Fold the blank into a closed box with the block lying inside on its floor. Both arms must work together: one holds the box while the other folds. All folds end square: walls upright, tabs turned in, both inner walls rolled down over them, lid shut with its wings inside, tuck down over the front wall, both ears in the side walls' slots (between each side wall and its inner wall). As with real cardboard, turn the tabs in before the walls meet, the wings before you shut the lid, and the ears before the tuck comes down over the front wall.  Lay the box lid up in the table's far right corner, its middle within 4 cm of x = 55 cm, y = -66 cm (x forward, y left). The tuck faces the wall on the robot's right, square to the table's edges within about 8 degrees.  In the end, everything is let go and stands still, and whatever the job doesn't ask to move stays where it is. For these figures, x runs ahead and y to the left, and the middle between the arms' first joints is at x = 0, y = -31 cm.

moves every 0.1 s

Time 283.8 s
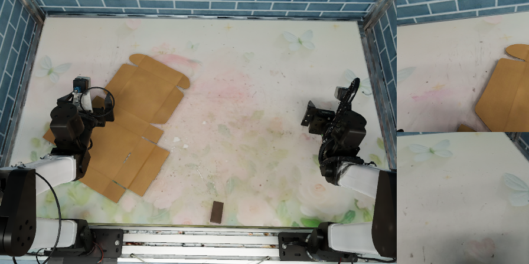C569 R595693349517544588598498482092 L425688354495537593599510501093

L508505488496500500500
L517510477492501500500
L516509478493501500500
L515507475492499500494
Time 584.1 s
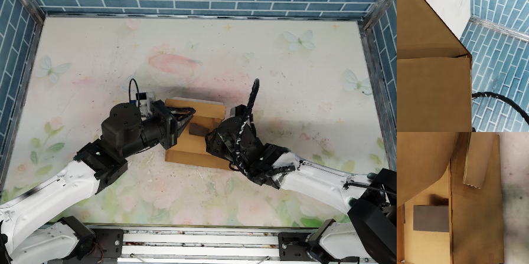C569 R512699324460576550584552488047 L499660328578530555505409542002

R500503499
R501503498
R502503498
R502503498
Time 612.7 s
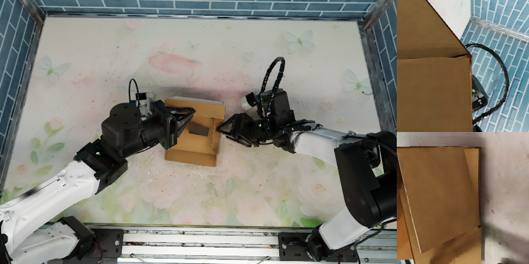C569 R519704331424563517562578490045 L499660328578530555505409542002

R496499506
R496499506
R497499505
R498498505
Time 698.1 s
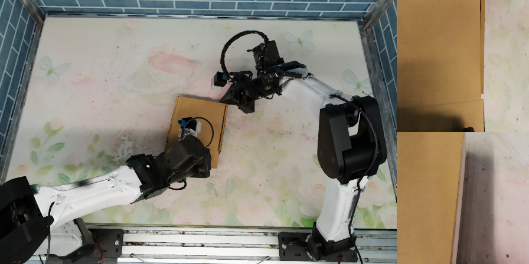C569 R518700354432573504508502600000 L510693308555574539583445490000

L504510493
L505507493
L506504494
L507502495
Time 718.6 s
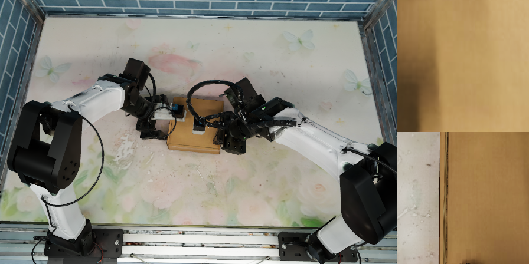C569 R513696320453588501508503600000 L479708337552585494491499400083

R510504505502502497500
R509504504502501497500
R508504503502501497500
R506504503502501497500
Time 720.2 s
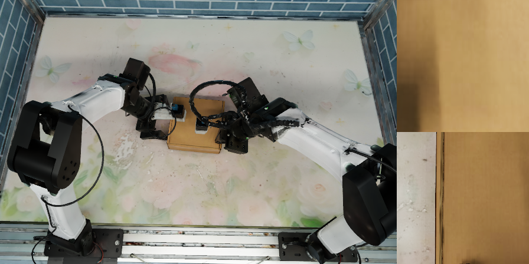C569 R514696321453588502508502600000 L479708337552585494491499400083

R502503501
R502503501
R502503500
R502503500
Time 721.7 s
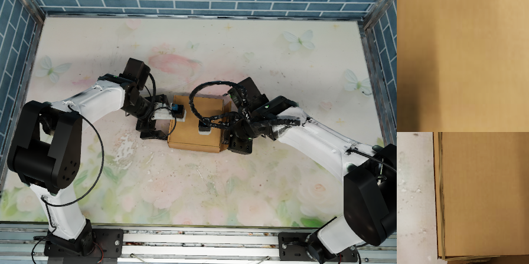C569 R520697321462592504512501599000 L479708337552585494491499400083

R500468502501498523500
R504467498502496529500
R506472494502494532500
R504474496504492535500
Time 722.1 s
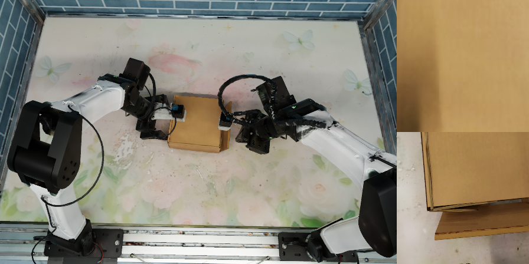C569 R530695322451587505518504598000 L479708337552585494491499400083

R500478496506491536500
R497480496508490535500
R489477497509490530500
R485475500510490526500
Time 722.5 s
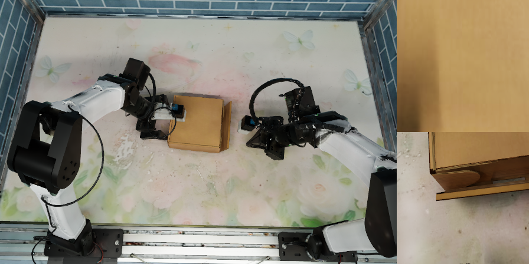C569 R537699320437578505518508598000 L479708337552585494491499400083

R485475501510491523500
R488479500508492521500
R490481500507493519500
R489481500506493517500
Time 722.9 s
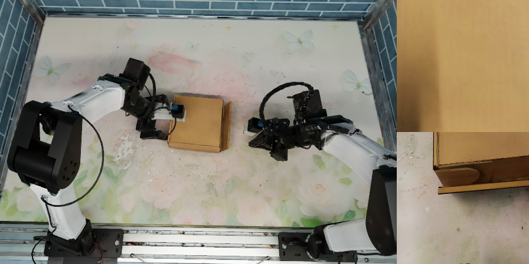C569 R538699320431572507515505599000 L479708337552585494491499400083

R488483499505494517500
R488485498505494516500
R489487498504494516500
R488485499504494516500
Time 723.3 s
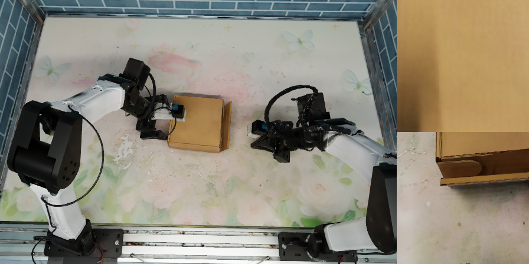C569 R540700319429570507514504599000 L479708337552585494491499400083

R487482500504495515500
R485481500504495514500
R484480500504495514500
R484480500504495514500
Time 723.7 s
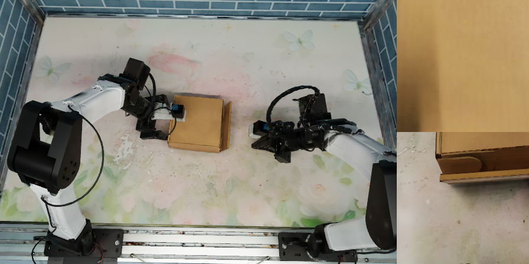C569 R540700319428569507513504599000 L479708337552585494491499400083

R484480500503495514500
R485481500503496512500
R487484499502496511500
R490486499501497509500
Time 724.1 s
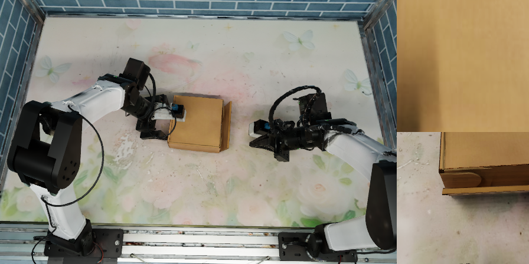C569 R538698320424565507511502599000 L479708337552585494491499400083

R493489499501498507500
R495492500500499505500
R497494500
R499496501
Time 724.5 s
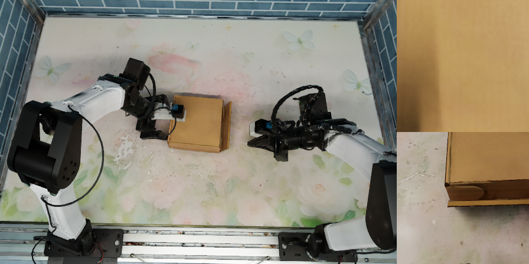C569 R537696319420560506509502600000 L479708337552585494491499400083

R500498501
hold
hold
hold
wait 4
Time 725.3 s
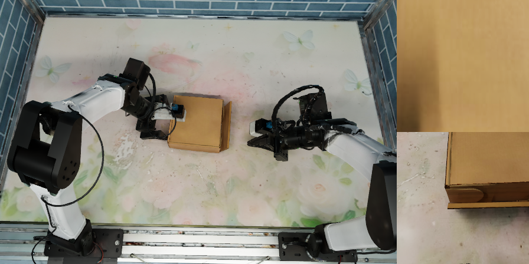C569 R536696319420559506509502600000 L479708337552585494491499400083

hold
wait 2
R495503510
R490505520
R486509527
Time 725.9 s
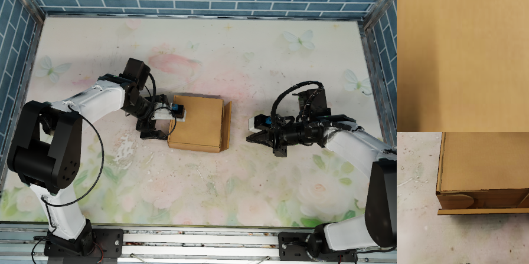C569 R535694323419559507509501600000 L479708337552585494491499400083

R484515527
R484517525
R484516525
R488513518
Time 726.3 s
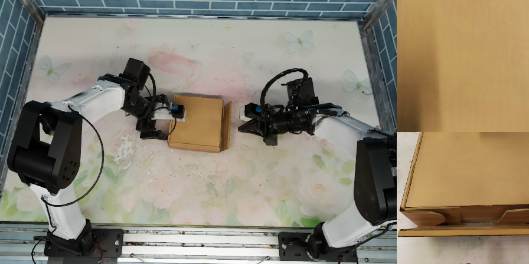C569 R531696330419558506509501600000 L479708337552585494491499400083

R489511512
R488511507
R486510506
R485511506
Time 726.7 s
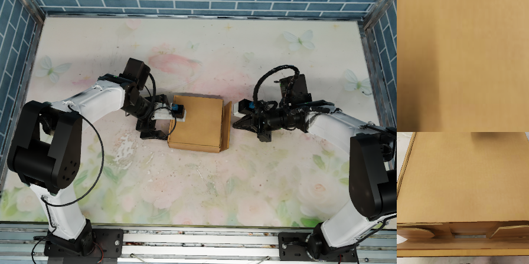C569 R526697333419558506509501600000 L479708337552585494491499400083

R490510505
R492510504
R493510503
R491510502
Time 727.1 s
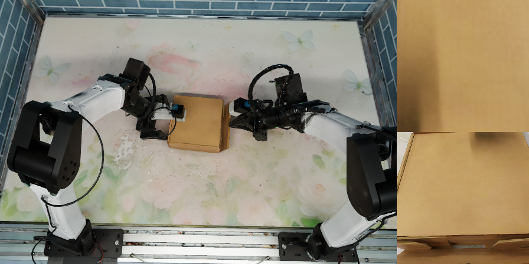C569 R524697334419558507509501600000 L479708337552585494491499400083

R490510502
R492510502
R493511501499500497500
R493511500499500497500
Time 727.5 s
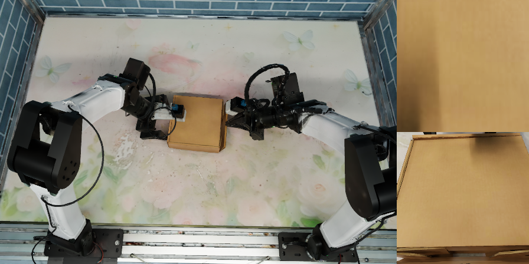C569 R521696334419558507509501600000 L479708337552585494491499400083

R494512500499500497500
R496512500499501497500
R498512500499501497500
R499513500499501497500
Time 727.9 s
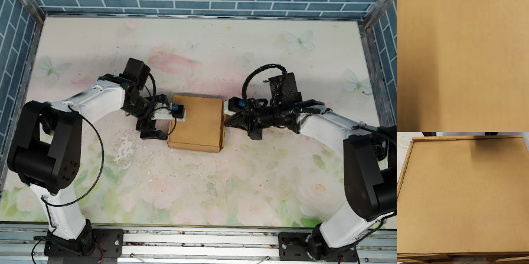C569 R520696334419558507509501600000 L479708337552585494491499400083

R499512500
R499512500
R500512499
R500510499
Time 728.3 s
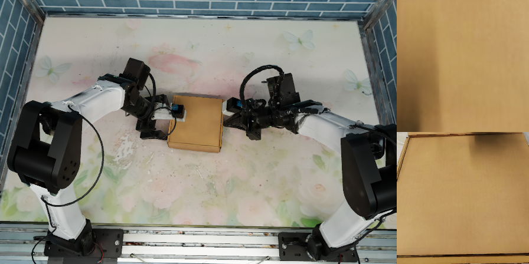C569 R520697335420559507509500600000 L479708337552585494491499400083

R501506498
R501503498
R501501498
R501500498
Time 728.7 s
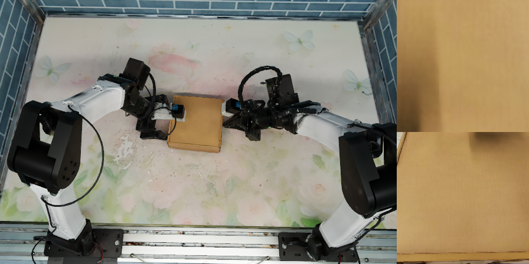C569 R520699334421561507510501600000 L479708337552585494491499400083

hold
hold
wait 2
R507498497
R515498495
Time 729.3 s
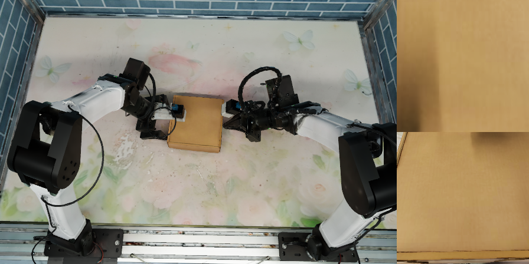C569 R520699334421561507510502600000 L479708337552585494491499400083

R523496492
R528492492
R529486489502498503500
R526484486502497503500
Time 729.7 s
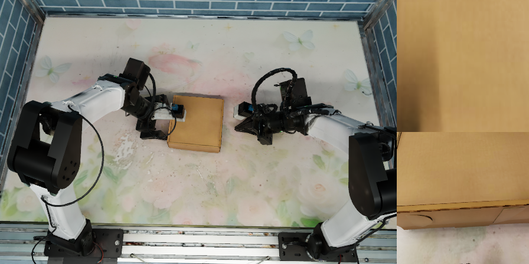C569 R530700332422562508513503599000 L479708337552585494491499400083

R522485484501496503500
R518486484501496503500
R510488487501496503500
R508489491501496503500
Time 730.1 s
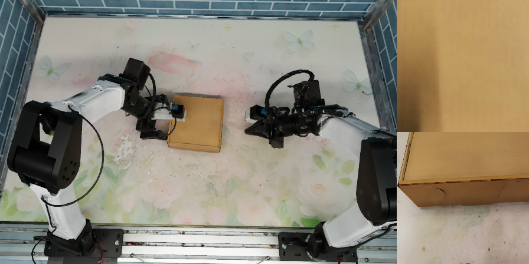C569 R536699329422562507511503599000 L479708337552585494491499400083

R507489496501497503500
R508489500501498503500
R508488503501498503500
R506487505502498503500
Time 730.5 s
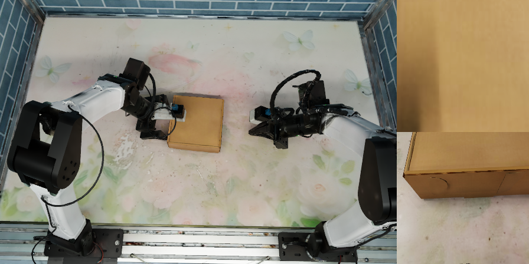C569 R539698329422562507511502599000 L479708337552585494491499400083

R506488505502498503500
R506490504501498503500
R504492502500498503500
R501492502500498503500
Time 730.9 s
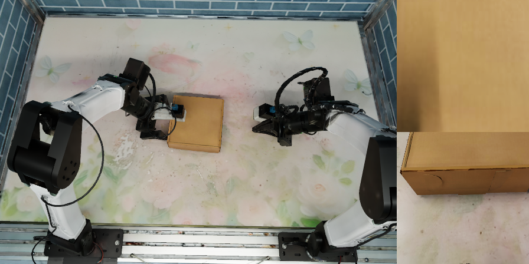C569 R541697330422562508510501599000 L479708337552585494491499400083

R499493500499498503500
R498494500499498503500
R498493501500499503500
R499494501500499503500
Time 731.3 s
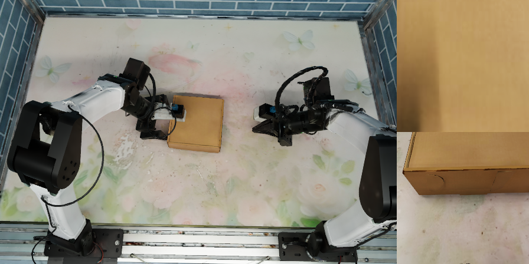C569 R541697330421561507509501600000 L479708337552585494491499400083

R499494501
R499495501
R500498500
hold
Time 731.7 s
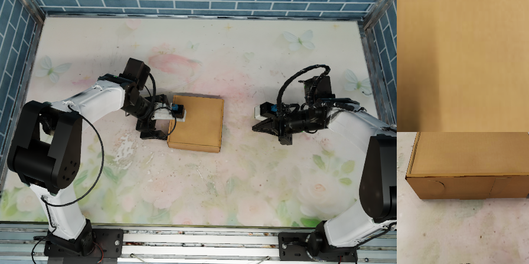C569 R540695330420560506509501600000 L479708337552585494491499400083

hold
hold
hold
R490507506
R481514513
